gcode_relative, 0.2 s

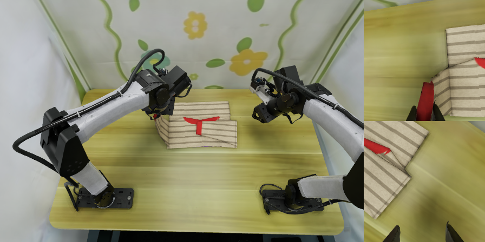R 286 -230 132, 36 24 -90, 56 -83 1, 44. L 283 144 176, 45 17 -87, -3 -98 -21, 14. Camera -165 33 837, 51 3 -86, 2 -100 -2

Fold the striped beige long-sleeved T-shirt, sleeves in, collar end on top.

T1 G91 G1 X-0.5 Y-3.0 Z-1.4 A0.2 B0.0 C1.8 S44.3
T2 G91 G1 X-0.1 Y-6.8 Z0.6 A0.7 B-0.1 C-0.3 S0.0
